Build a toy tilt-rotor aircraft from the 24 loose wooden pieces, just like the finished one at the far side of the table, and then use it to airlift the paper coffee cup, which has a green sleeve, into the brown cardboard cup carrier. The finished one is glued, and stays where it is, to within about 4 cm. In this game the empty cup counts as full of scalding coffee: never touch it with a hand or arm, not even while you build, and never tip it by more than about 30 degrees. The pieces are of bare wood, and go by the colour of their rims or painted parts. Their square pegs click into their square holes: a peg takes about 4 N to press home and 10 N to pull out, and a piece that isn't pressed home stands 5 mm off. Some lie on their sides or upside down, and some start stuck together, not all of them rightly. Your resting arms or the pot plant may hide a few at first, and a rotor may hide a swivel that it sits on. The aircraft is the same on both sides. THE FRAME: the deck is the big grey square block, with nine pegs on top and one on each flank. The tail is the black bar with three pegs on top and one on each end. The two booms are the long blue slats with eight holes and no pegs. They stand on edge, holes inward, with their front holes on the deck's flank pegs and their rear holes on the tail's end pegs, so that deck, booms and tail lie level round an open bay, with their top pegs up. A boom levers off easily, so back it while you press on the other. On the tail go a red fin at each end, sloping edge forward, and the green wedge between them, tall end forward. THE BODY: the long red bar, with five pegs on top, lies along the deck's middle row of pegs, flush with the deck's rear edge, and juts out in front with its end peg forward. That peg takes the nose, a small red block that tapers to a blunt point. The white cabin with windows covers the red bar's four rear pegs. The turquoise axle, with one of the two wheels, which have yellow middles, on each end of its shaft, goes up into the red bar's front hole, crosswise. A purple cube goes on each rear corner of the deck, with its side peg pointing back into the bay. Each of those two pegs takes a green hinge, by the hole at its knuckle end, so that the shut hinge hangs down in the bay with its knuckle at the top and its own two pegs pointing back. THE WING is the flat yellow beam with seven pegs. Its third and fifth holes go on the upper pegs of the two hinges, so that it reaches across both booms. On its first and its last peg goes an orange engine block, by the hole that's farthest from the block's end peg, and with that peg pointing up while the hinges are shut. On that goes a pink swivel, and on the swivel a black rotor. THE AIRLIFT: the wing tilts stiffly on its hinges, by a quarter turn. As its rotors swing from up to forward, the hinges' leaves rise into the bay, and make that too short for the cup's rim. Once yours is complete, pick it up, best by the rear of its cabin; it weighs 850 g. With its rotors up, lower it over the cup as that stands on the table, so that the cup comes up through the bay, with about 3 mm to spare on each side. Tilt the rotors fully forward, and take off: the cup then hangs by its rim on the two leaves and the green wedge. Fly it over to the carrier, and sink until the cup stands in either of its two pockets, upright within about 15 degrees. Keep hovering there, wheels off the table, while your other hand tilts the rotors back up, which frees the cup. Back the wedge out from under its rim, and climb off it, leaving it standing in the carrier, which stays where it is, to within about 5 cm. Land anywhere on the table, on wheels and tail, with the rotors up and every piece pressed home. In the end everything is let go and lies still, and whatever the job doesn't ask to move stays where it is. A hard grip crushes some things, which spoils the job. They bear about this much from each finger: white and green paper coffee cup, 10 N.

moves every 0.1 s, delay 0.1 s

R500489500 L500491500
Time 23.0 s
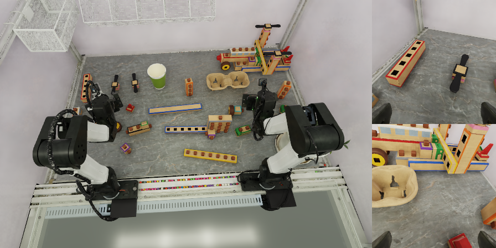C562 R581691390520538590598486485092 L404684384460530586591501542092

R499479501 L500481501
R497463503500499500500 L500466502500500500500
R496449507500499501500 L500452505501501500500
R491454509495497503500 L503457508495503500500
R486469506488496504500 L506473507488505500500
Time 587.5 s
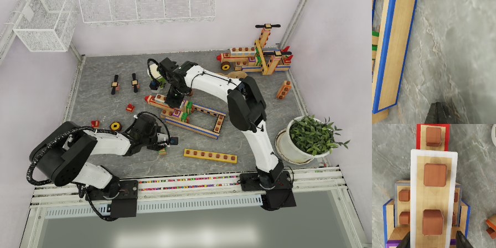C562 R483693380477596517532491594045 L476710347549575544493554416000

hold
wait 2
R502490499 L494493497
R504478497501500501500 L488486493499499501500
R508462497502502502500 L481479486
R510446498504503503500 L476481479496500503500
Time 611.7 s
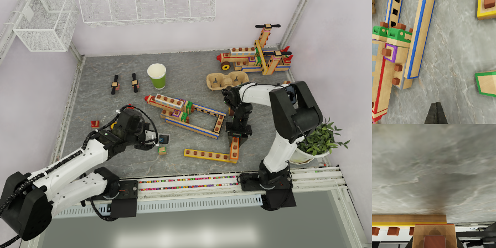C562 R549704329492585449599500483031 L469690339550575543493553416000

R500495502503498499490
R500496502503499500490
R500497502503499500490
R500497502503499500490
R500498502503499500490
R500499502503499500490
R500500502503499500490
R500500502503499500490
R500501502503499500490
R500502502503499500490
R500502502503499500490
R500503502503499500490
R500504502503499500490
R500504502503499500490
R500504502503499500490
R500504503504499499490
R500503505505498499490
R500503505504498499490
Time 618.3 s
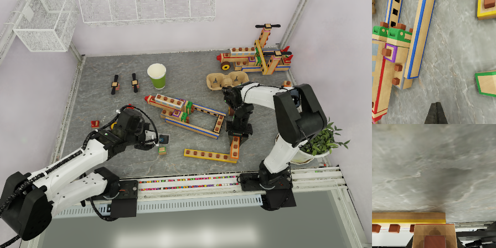C562 R549703330492588453599500484031 L469690339550575543493553416000

R501507499
R501507498
R502507497
R502507497
R502507496
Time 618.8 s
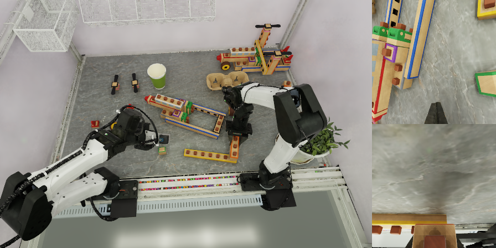C562 R549703331492589454599501484031 L469690339550575543493553416000

R502506496
R502506496
R502506496
R502505497
R502504497
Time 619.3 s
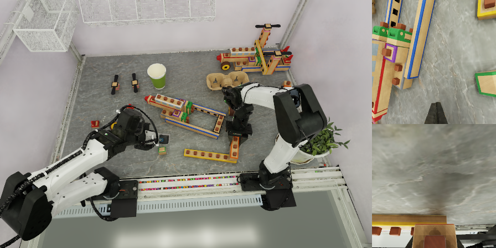C562 R549703330492588454599501483031 L469690339550575543493553416000

R502504497
R501500499499500500490
R500495501501500500490
R501494499499500500490
R502494497497500499490
R502494497497501499490
R502495497497500499490
R501496498
R501497499
R501498499
R501498499
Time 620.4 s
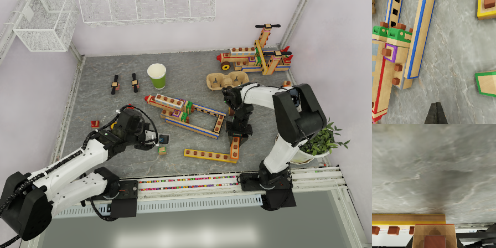C562 R549704330492588453599500483031 L469690339550575543493553416000

R500498499
R500499499
hold
hold
hold
R501498500
R501498500
hold
R500498500
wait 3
R499499501
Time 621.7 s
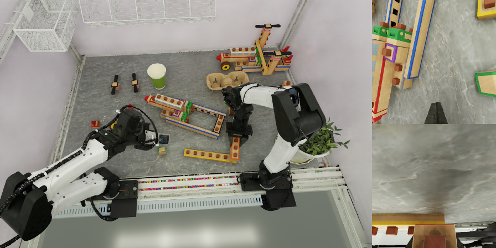C562 R550704329493587451599499484031 L469690339550575543493553416000

R499499502
R499499502
hold
hold
hold
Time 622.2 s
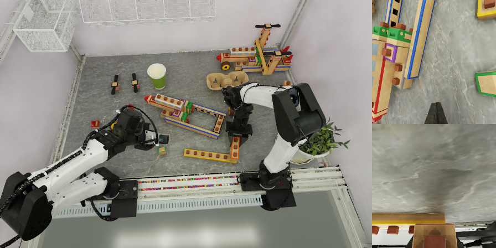C562 R549703330493587452599499484031 L469690339550575543493553416000

hold
R500501500
R500501501
R500502500
R499502500500499500490
R499503500
R499503500
R500503501500500499490
R500503501
R500503501
R499503501
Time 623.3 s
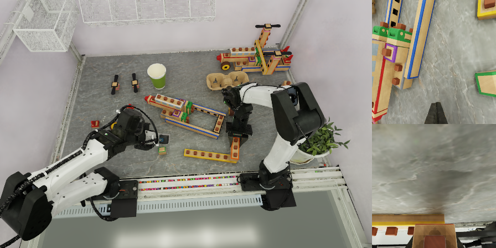C562 R550704330493587451599498484031 L469690339550575543493553416000

R499503501
R499504501500500500490
R499504501
R500503500
hold
hold
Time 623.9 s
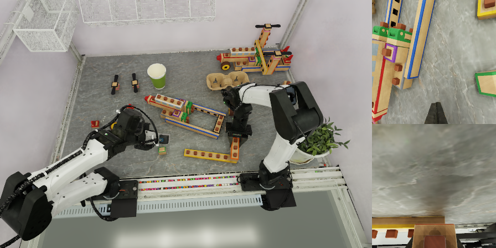C562 R550705330493587450599498484031 L469690339550575543493553416000

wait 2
R500502500
R501503501501501500490
R500507503502501501490
R499510504503501501490
R499511504503500501490
R498512506504500501490
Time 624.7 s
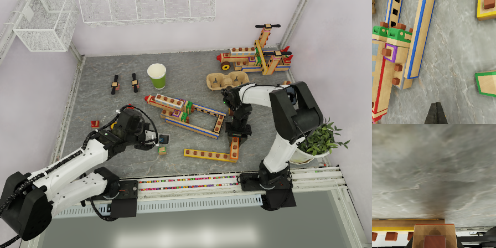C562 R549706330493587452599499484031 L469690339550575543493553416000

R498512509505500501490
R498513511506500502490
R497515514507500502490
R497515514508500502490
R497514514507500501490
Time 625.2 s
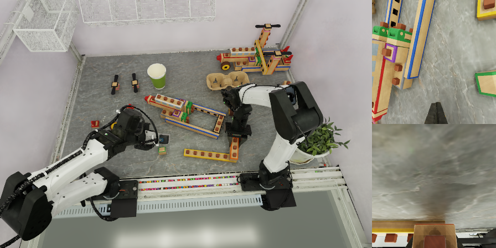C562 R549706330493587452599499484031 L469690339550575543493553416000

R498513513507500501490
R498513513507500501490
R498513513507500501490
R498513513507500501490
R498513513507500501490
R498513513507500501490
R498513513507500501490
R498513513507500501490
R498513513507500501490
R498513513507500501490
R498513513507500501490
R499509509505500501490
R499505505503500501490
R499503503502500500490
R499501502501500500490
R499501502
R499501502
R499501502
R499501502
R499501502
R499501502
R499501502
R499501502
R500491506 L500488512496502504523
R502480509 L500477525493504508523
R498471518504499505490 L502468536491506509539
R495466524506497510490 L502472535489509510524
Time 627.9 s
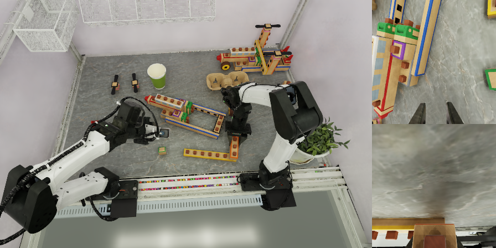C562 R548703335492589456599502486031 L469682351545581539490548413039

R496468516505496510490 L499485518489509508512
R495470513505495513490 L496491515486510508510
R492471511506493516490 L494494516484511508510
R492475509505494515490 L495494515486509506506
R490474513508493517490 L493496517485509505500
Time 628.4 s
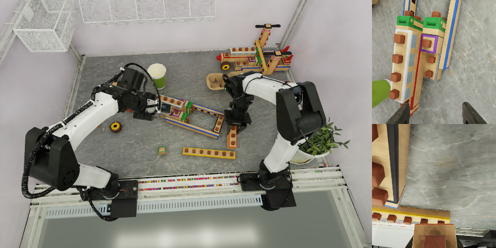C562 R545696343483591463599516494031 L467677364540588526480535409055

R488473515510492518490 L490498515483510504500
R490475513509494516490 L492499513485509503500
R489473516512493517490 L489503513484509502500
R488471519514492518490 L487504511482510501500
R489474518513493516490 L489503509484508500500
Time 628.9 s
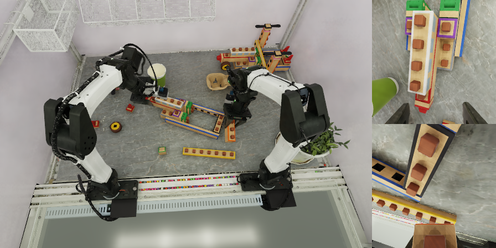C562 R542690349472591471595531506031 L463676378538592511473523406055

R488473521515492517490 L485508509483508498500
R488472522517491517490 L483510506480509497500
R490475519515493515490 L487508504482508497500
R490473521517492516490 L484514504482507495500
R489473523519491517490 L483516498480507493500
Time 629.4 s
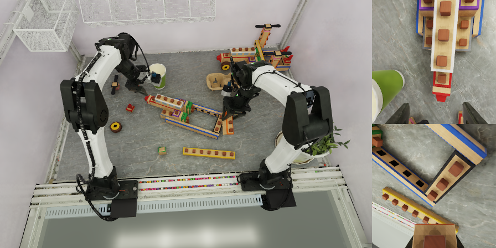C562 R539686354463591480589541518031 L456680388539592499469512406055

R490475521517492515490 L486512498483506493500
R489474524520491516490 L492520491484505494500
R489473526522489517490 L502525481485505494500
R489473530526488518490 L508517481488505494500
R489473532528487518490 L507512483490503495500
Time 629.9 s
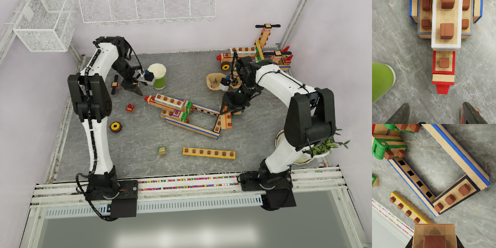C562 R537682362451587492579548538031 L451688392544589489466504406055

R489474532529487517490 L507507483491503496500
R490477530529486516490 L506505483491502497500
R491480529530486516490 L506505484492502497500
R492483527530486515490 L505505484492502497500
R493484526531486514490 L504504485492502498500
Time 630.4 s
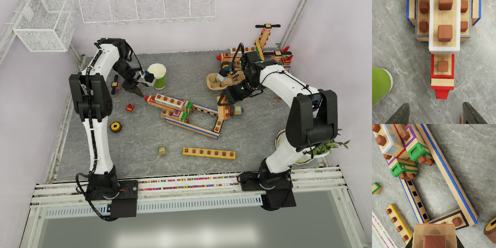C562 R534681371439579507565545561031 L452688390545588486465503406055

R493483527532485513490 L503503488493501498500
R494482526534485513490 L502501492496501499500
R494482526534485512490 L501499496
R494483524534486511490 L501498498
R493482524535486511490 L500499499
